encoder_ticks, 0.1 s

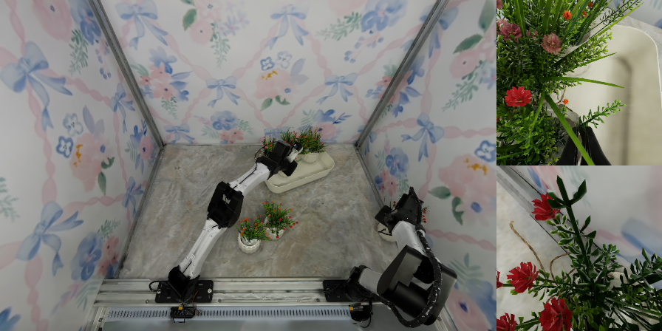R joints -36 69 36 -17 5 7, 244 -507 83, 44 -45 -78, -71 -70 0, 11. L joints -39 148 134 -23 10 8, 519 -144 102, 50 -63 -59, -78 -62 1, 9. Camera -111 79 884, 62 -1 -78, 0 -100 0
1635,2837,2454,1855,2107,2130,11,1610,3730,3570,1787,2164,2139,9

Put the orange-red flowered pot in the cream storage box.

1637,2833,2465,1845,2109,2131,0,1616,3764,3568,1790,2179,2148,0
